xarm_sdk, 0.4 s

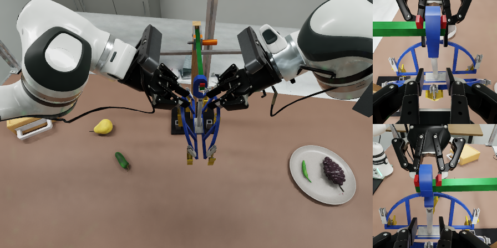R 518 -29 427, -13 75 -65, 99 17 0, 37. L 506 44 433, 12 -76 -64, -99 -15 0, 37. Camera 147 -15 839, 56 9 -82, 15 -99 0
right.set_servo_cartesian([518.1, -29.1, 426.9, -180.0, -49.7, 99.5])
right.set_gripper_position(356)
left.set_servo_cartesian([506.1, 44.3, 433.4, 180.0, -50.1, -81.1])
left.set_gripper_position(352)

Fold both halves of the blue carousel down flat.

right.set_servo_cartesian([520.1, -29.0, 425.8, -179.8, -49.8, 99.2])
right.set_gripper_position(355)
left.set_servo_cartesian([509.3, 38.8, 428.0, 180.3, -50.0, -81.4])
left.set_gripper_position(356)
